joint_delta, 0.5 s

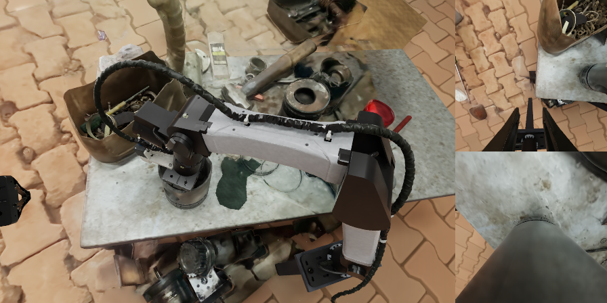R joints 50 121 101 -64 -2 -4, 272 22 82, 5 10 -99, 82 -58 -2, 15. L joints -4 63 67 -69 -1 -2, 243 299 215, 41 -2 -91, -4 -100 0, 36. Camera 53 46 623, 43 -24 -87, -27 -96 13

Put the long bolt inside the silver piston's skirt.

R500490501507507499501 L500500500500500500501
